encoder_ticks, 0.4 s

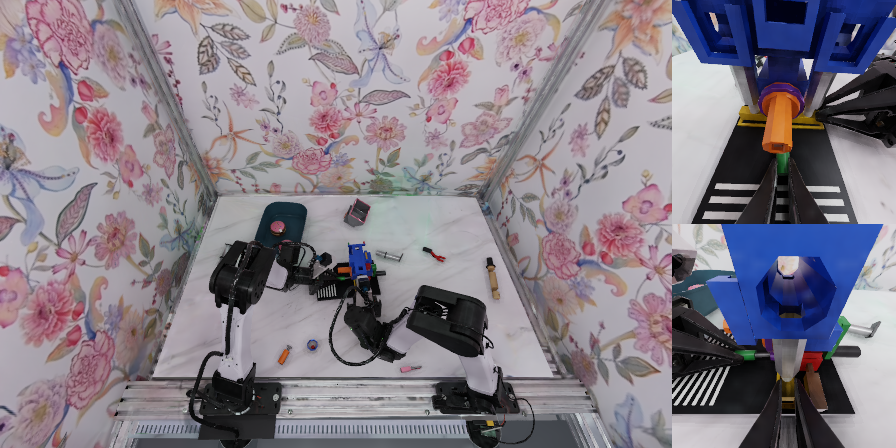R joints 63 119 38 50 55 25, 295 -15 35, 95 8 -30, 9 -100 2, 13. L joints -15 122 49 26 61 40, 341 61 23, 10 -93 -36, -99 -13 5, 12. Camera -124 71 882, 63 -1 -77, 0 -100 1
2769,3404,2476,2619,2673,2334,13,1877,3431,2603,2345,2744,2499,12

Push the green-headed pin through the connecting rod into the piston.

2769,3398,2476,2614,2671,2334,0,1875,3448,2631,2321,2766,2541,0
